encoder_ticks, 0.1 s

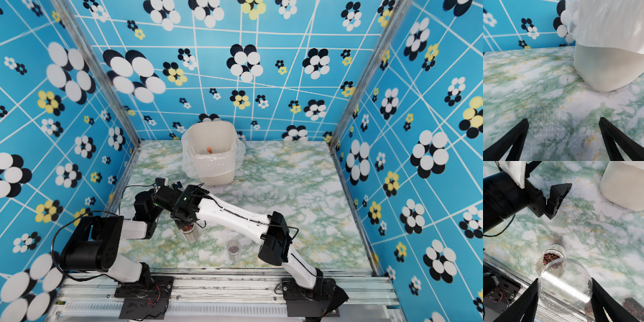R joints 69 127 131 -77 13 36, 209 139 179, 30 19 -93, 52 -85 0, 63. L joints 1 88 18 49 14 3, 370 269 80, 89 -23 -38, -23 -97 4, 93. Camera -103 -50 899, 62 0 -78, 1 -100 0
2831,3493,3533,1173,2197,2457,63,2060,3055,2248,2608,2207,2084,93

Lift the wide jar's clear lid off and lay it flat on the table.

2775,3388,3374,1253,2171,2393,56,2060,3055,2248,2608,2207,2084,93
